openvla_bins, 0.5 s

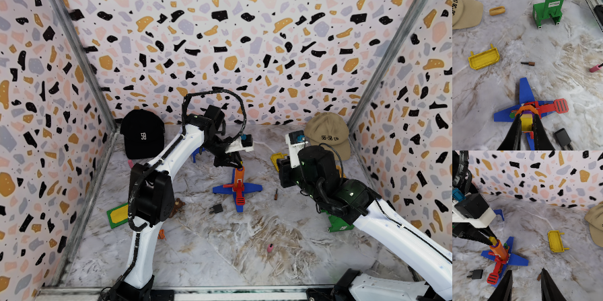R 172 32 731, -25 -33 91, 96 -21 19, 29. L 46 46 867, 68 53 50, -10 75 -65, 12. Camera 867, 3 -65 -76

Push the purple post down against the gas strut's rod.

128 128 128 128 128 128 82 128 130 131 127 126 129 88
